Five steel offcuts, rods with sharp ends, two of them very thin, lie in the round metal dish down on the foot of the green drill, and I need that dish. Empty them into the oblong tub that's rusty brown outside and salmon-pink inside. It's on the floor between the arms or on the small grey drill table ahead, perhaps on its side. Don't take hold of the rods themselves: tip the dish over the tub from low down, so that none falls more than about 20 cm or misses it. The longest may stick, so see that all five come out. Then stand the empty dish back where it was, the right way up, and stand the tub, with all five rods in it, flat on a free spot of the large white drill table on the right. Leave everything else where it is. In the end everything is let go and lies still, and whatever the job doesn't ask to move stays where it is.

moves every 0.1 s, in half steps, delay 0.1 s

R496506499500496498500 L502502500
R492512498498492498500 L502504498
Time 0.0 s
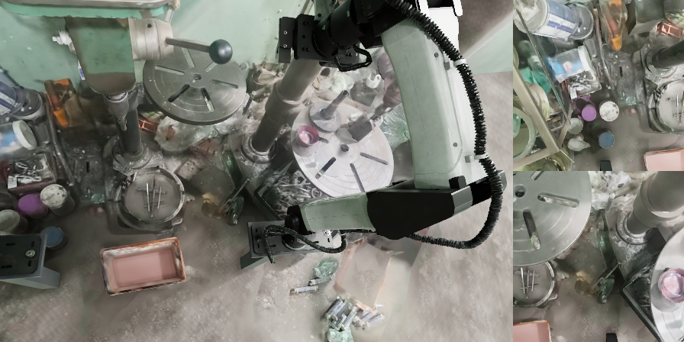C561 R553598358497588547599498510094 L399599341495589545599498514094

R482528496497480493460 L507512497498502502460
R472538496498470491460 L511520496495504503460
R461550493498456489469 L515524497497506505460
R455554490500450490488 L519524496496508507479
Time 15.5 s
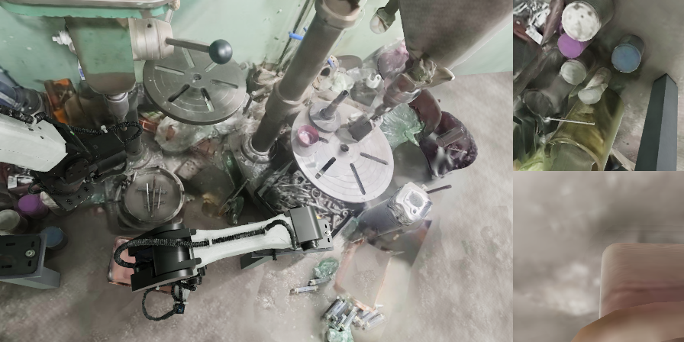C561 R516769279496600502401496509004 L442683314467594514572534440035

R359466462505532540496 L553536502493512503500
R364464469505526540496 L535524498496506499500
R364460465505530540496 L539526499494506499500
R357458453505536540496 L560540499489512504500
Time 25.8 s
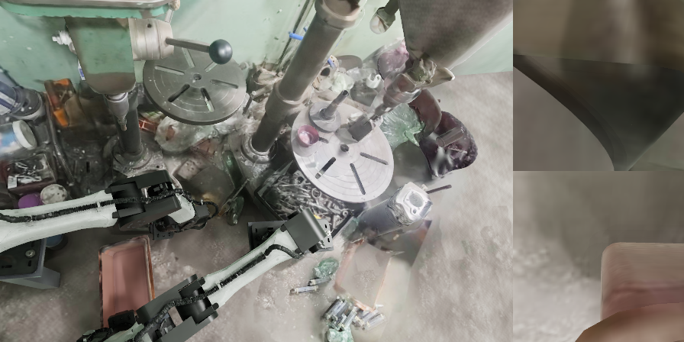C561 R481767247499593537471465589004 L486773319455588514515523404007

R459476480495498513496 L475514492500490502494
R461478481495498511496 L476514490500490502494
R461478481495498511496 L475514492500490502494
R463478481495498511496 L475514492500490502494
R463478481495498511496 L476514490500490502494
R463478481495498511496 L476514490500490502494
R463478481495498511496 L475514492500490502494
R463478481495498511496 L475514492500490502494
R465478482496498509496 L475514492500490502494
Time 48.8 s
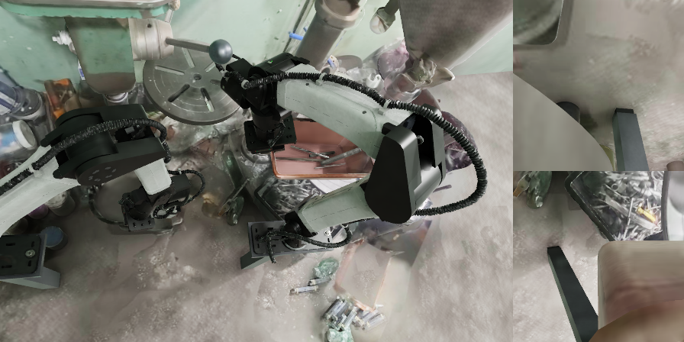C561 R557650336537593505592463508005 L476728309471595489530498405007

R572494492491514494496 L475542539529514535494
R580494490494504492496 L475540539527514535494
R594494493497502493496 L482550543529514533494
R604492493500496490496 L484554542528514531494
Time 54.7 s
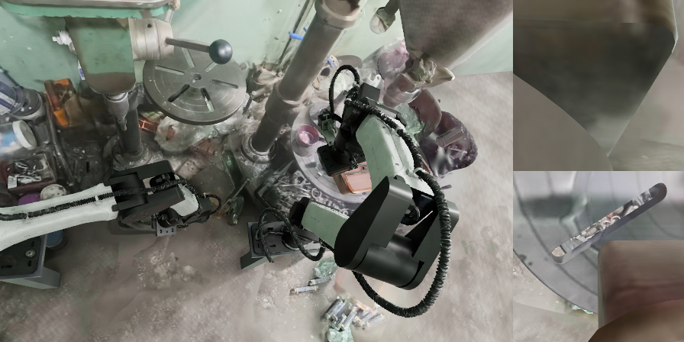C561 R598656332532595504590469531005 L488767320457590508518518403007

R488532569520502511496 L472520531526510514494
R492532562521502507496 L472518531526510514494
R497530551520502503496 L469518526524510514494
R498530545518502502496 L468518521522510513494
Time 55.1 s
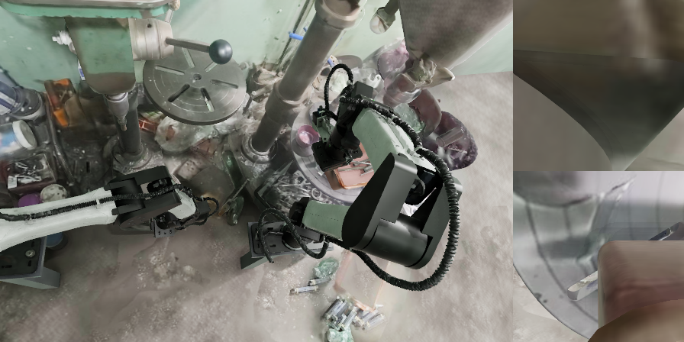C561 R596661336527596505591473531005 L486772320456589511517520404007

R492528537515502506496 L471514520518510512494
R487526532513500507496 L470514516516508512494
R487520532513500507496 L470516516516508510494
R485520529510500509496 L470516514516508510494
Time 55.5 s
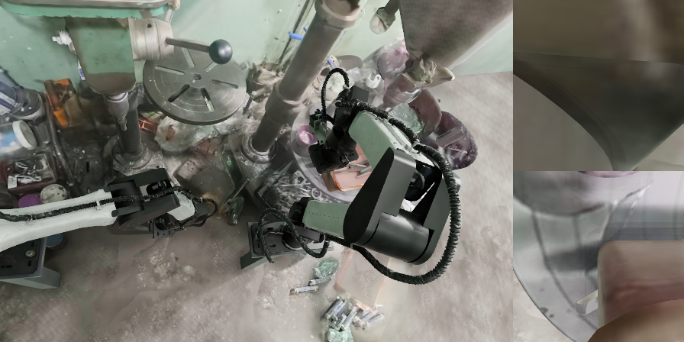C561 R596664335525597505592475531005 L485773320455588512516521404007

R485518527510500510496 L470518514514508509494
R482520525510500510496 L470518514514508509494
R479522520507500514496 L470518514514508509494
R476524517507500516496 L470518514514508509494
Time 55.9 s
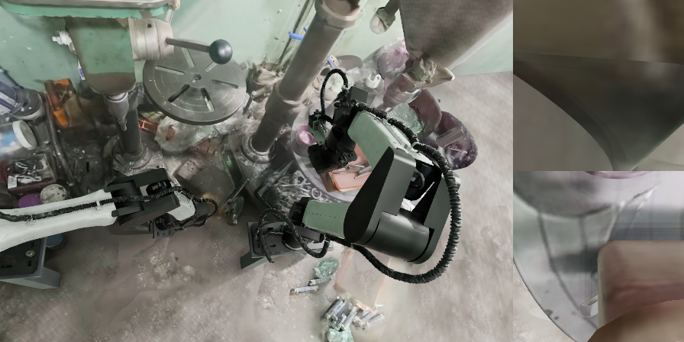C561 R595664336525597505592475531005 L485773320454588512516521404007

R470528514504498519496 L470518514515508507494
R470528514504498519496 L470518514515508507494
R470526514504498517496 L468520513515508507494
R471526512504498517496 L470520514515508507494
R471526512504498517496 L470520514515508507494
R473526512504498517496 L470518514515508507494
R473524512504498517496 L470518514515508507494
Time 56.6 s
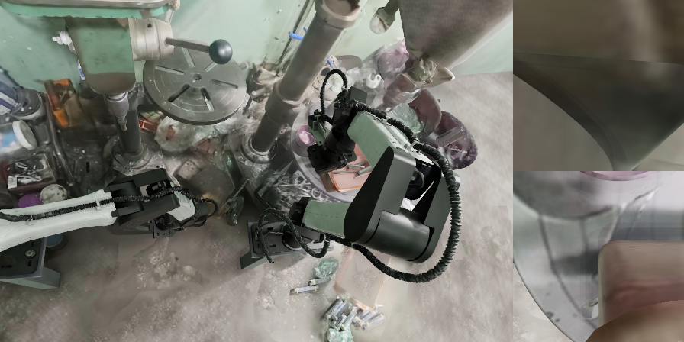C561 R595665336524597505592475530004 L485772320454588512516521403007

R473524512504498517496 L471520512515508507494
R473524512504498517496 L471520512515508507494
R472524514504498517496 L470518514515508507494
R472524514504498517496 L470518514515508507494
R473520512504498517496 L470518514515508507494
R473520512504498517496 L470518514515508507494
R473520512504498517496 L471518512515508507494
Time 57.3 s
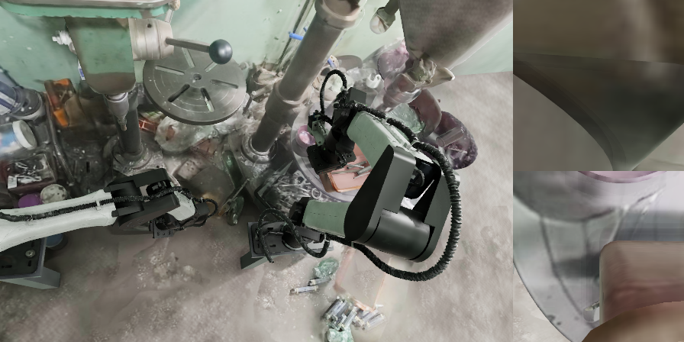C561 R595665336524597505592476530004 L485773320454588512516521404007

R473520512504498517496 L471518512515508507494
R473520512504498517496 L471518512513506507494
R473520512504498517496 L471518512513506507494
R473520512505498515496 L471518512513506507494
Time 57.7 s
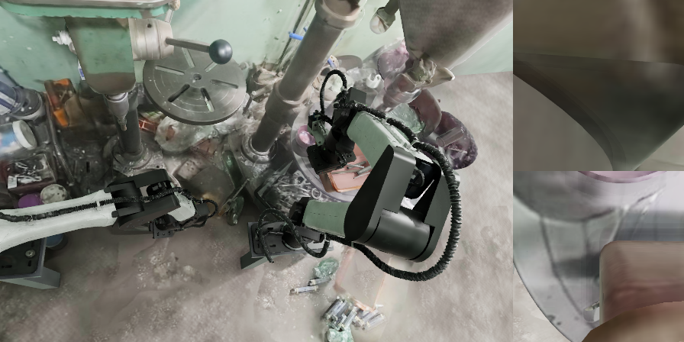C561 R595666336524597505592476530004 L485773320454588513515522404007

R475518511503498515496 L471518512513506507494
R475518511503498515496 L471518512513506507494
R474516504503498515516 L478512514513506507514
R474514498500500516516 L488504516513506505511
R474512498498500516532 L488504516513506505525
R472514489494498517521 L493504515512506503517
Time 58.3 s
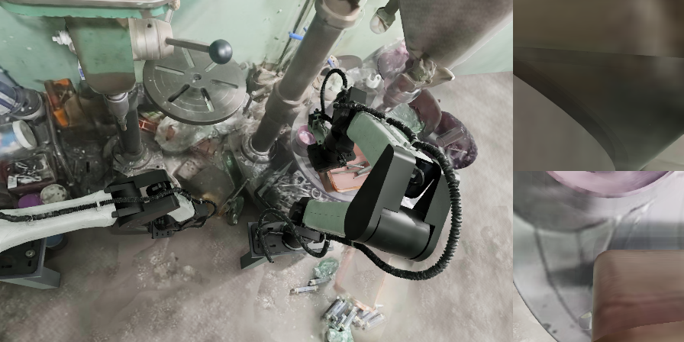C561 R595666337524597507592475530028 L484773321453587516513525404024

R472514487494498517511 L494504509508504502510
R472512487494498517500 L493508503
R472512487494498517500 L496508501
R472512487494498517500 L494508501
R470504487494500517500 L498502500
R468496487494498517500 L500496498
R462472485494498517500 L511480496
R458450486496500518500 L520462494
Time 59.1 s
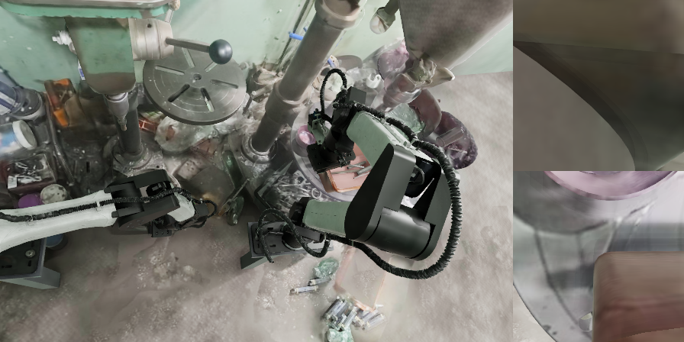C561 R595666337524597507592475530039 L484772322452586518512526404034

R455420483497500512500 L540438497505504495500
R450404476496502507500 L563416504510504490500
R449390464495502497500 L591388515519508480500
R453382452491506486500 L608374523528510469500
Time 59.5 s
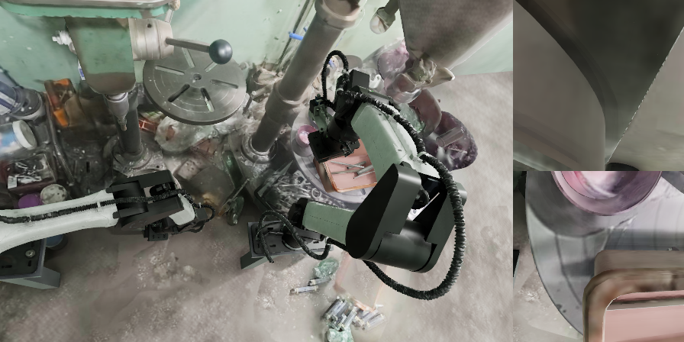C561 R589651341525596514591472531039 L484765318450585518510526404034

R465400445489508483500 L607370525533514464500
R480420442488512483500 L608376531538516459500
R497458442484514490500 L588410535534512467500
R501478449485512494500 L570438535529508474500
